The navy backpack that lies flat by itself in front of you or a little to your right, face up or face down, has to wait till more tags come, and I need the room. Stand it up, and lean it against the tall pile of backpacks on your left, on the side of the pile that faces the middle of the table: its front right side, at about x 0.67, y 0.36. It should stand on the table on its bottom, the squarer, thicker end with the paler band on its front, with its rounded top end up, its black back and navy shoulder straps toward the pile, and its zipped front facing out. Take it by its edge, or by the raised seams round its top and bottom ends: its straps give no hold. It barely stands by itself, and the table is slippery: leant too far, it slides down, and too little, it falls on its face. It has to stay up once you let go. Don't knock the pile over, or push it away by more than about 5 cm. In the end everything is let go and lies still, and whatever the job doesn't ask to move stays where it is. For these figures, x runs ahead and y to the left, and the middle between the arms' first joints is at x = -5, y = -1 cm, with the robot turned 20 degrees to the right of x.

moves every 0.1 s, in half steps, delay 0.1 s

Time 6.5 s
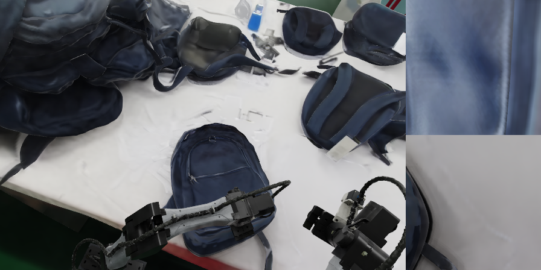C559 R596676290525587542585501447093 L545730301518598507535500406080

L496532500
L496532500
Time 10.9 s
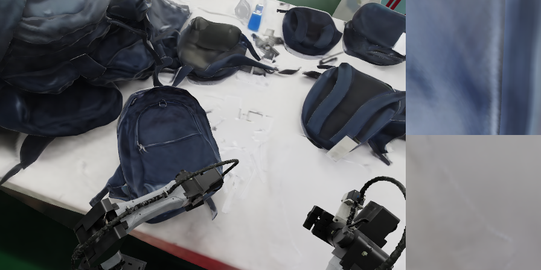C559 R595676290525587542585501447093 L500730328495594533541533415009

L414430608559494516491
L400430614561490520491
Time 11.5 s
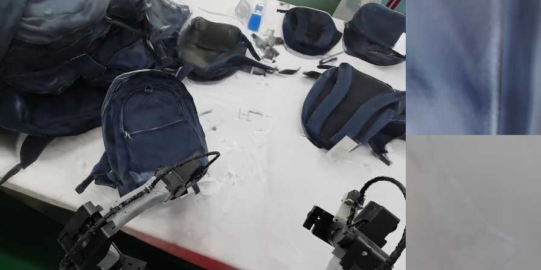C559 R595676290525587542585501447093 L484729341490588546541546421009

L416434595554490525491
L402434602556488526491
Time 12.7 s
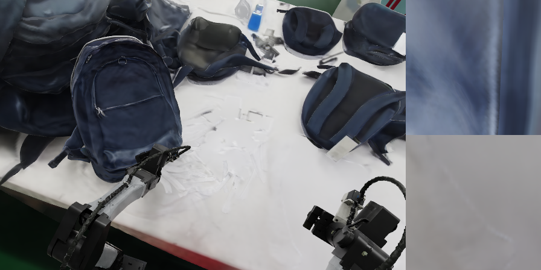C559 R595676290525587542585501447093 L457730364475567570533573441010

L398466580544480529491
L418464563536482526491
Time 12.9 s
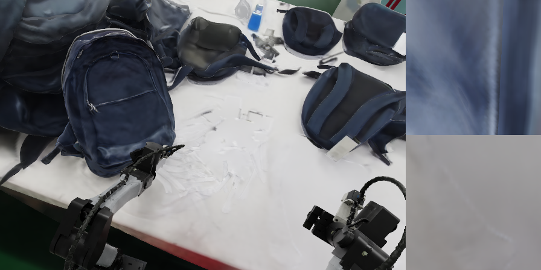C559 R595676290525587542585501447093 L451731370470561574531579447010

L428464550533484524491
L426464549531482523491
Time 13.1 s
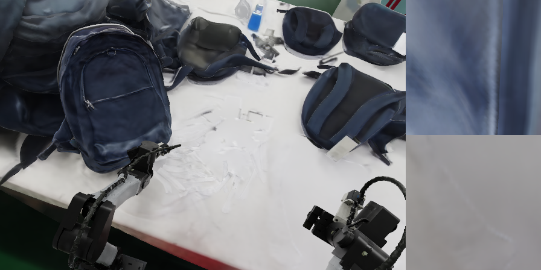C559 R595676290525587542585501447093 L449731372470557576528582450010

L421466547532480522491
L422466539528478520491
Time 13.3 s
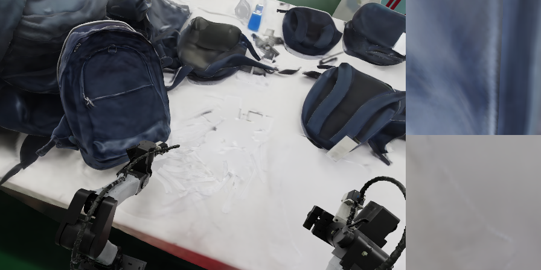C559 R595676290525587542585501447093 L447732375468553579525585453010

L426464531527476517491
L428464526524476515491
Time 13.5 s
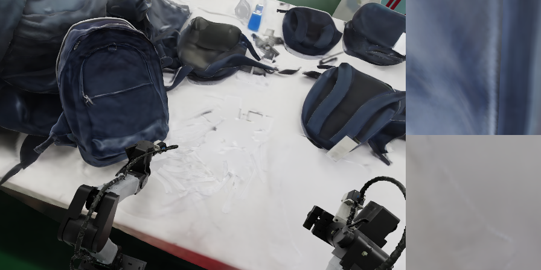C559 R595676290525587542585501447093 L443732378466549580523587456010

L434464522522476515491
L445464518521480512491
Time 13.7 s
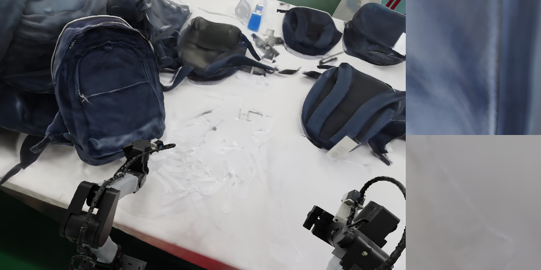C559 R595676290525587542585501447093 L441732378464548580523588458010

L449464518521482512491
L449464518521482512491
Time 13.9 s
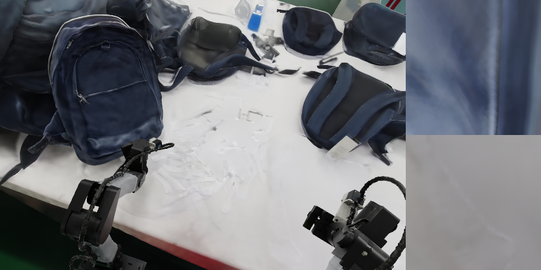C559 R595676290525587542585501447093 L440733379462546580522589459010

L456464515520484509491
L461462513518484508491
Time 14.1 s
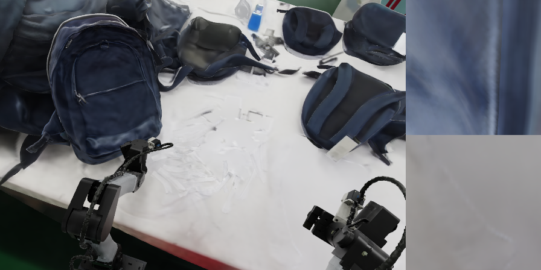C559 R595676290525587542585501447093 L439733380461545581521589460010

L465462508516484508491
L467462509516486508491
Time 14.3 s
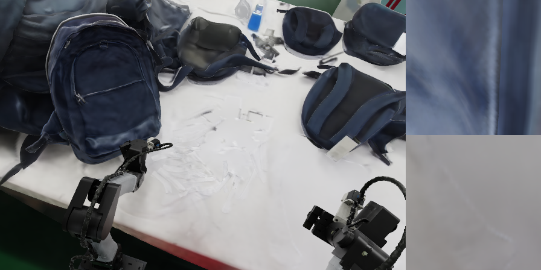C559 R595676290525587542585501447093 L438733380461544581521590461010

L467462509516486508491
L467462509517484506491
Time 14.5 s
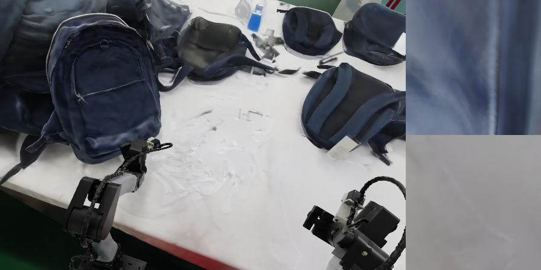C559 R595676290525587542585501447093 L438733380461544581520590461010

L470462508515486505491
L477462507516488503491
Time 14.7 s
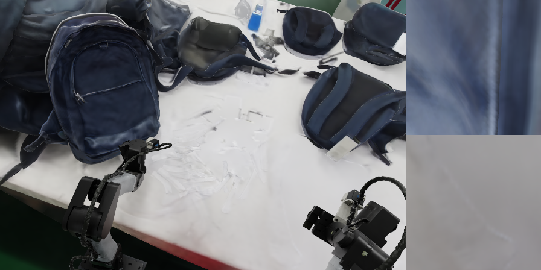C559 R595676290525587542585501447093 L436733380458543580519590461010

L487462509515492500491
L500464513516496499491
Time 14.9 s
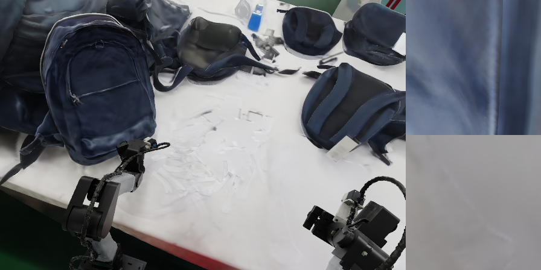C559 R595676290525587542585501447093 L433733379454543578518590461010

L508464515515500496491
L512464517516502494491
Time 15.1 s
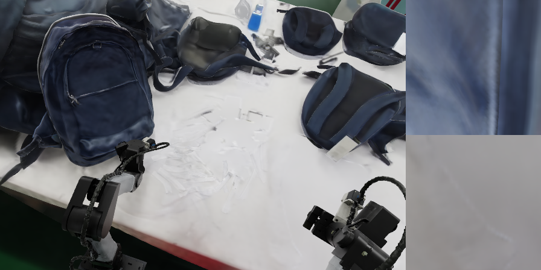C559 R595676290525587542585501447093 L432733379453542577518591462010

L514466518516502494491
L512466517516502494491
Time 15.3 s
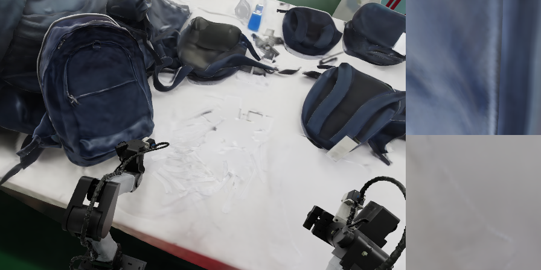C559 R595676290525587542585501447093 L432732379453542578518591463010

L508470515513502495491
L507474512511502496491
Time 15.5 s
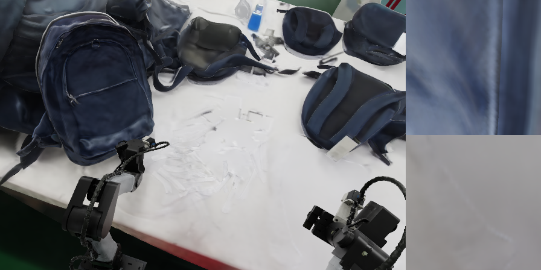C559 R595676290525587542585501447093 L433731380453540579519592465010

L507480510506502496491
L507484508504502495491
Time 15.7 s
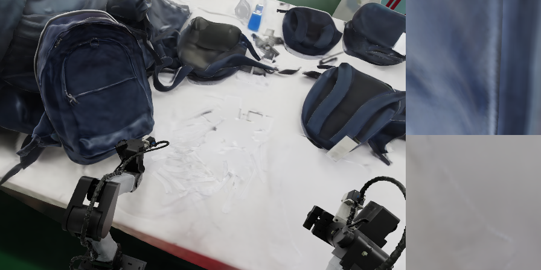C559 R595676290525587542585501447093 L433730380453539579519592466010

L506488505
L505490503
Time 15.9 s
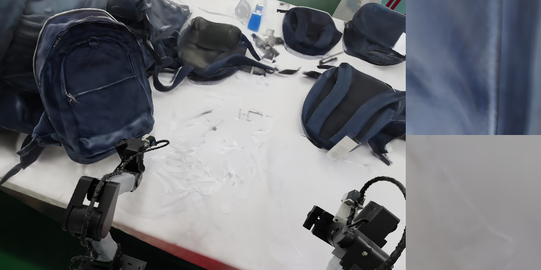C559 R595676290525587542585501447093 L433729381453538580520593468010

L504496500
L503500499
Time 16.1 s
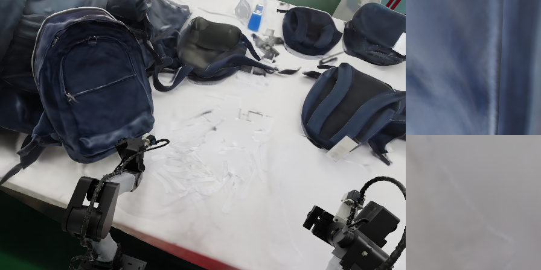C559 R595676290525587542585501447093 L433728381453537580521593469010

L503504499
L503506499
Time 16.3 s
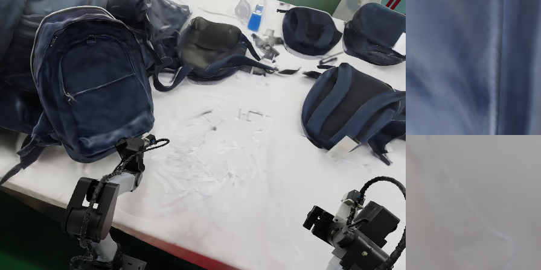C559 R595676290525587542585501447093 L433728381454537581521593469010

L501506498
L501506498
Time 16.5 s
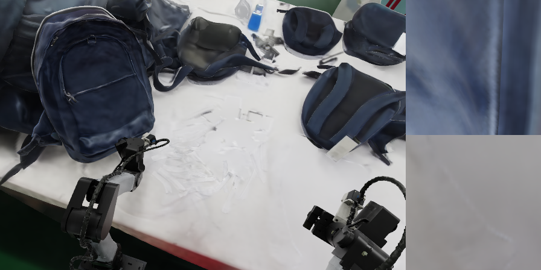C559 R595676290525587542585501447093 L433728381454538581521593469010

L499504497
hold
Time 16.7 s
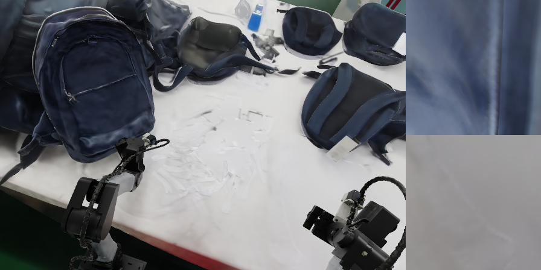C559 R595676290525587542585501447093 L434729381455538580521592468010

hold
hold
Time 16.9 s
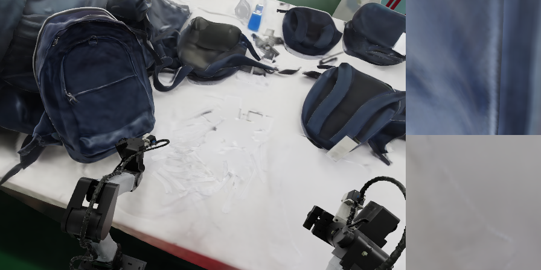C559 R595676290525587542585501447093 L434729381455539580521592467010

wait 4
L492504512502498501491
L486506525504496502491
L480512537505496503491
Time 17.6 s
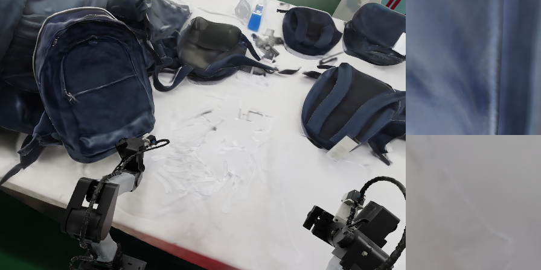C559 R595676290525587542585501447093 L434728382455538581521592468010

L475524544506494501491
L476534533504494502491
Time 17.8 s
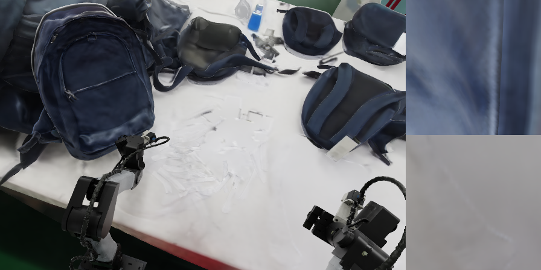C559 R595676290525587542585501447093 L432727385454536581521593471010

L480540524
L486538520502498501491
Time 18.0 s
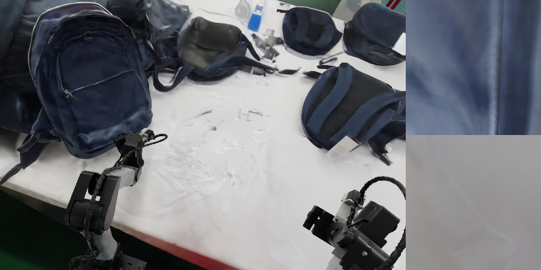C559 R595676290525587542585501447093 L431729386452536580521593471010

L488532521
L488530521506498501491
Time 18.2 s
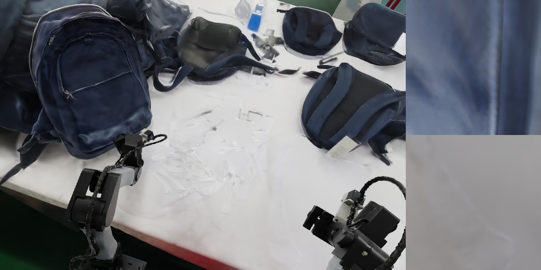C559 R595676290525587542585501447093 L430731387452536580521593471010

L489526519506498501491
L490528517506496501491
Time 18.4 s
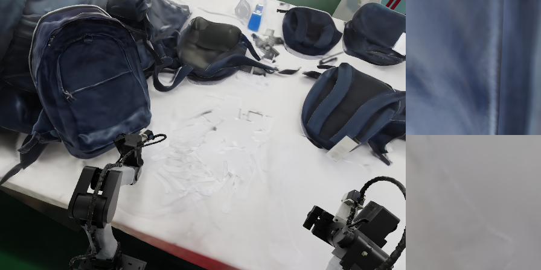C559 R595676290525587542585501447093 L429732388452535580521594472010

L491528515
L490528513
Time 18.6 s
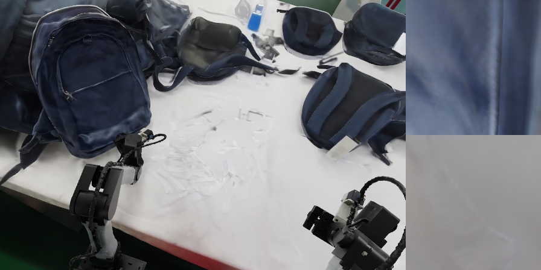C559 R595676290525587542585501447093 L430733390452534581522594474010

L489526508
L489524506
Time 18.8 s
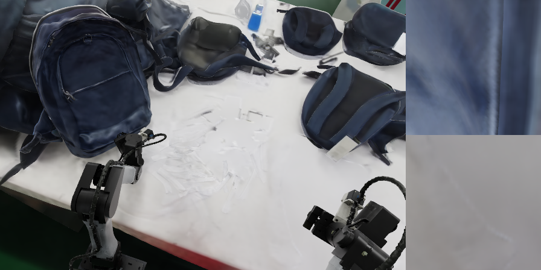C559 R595676290525587542585501447093 L429733390452533581522594474010

L489522504
L489522504
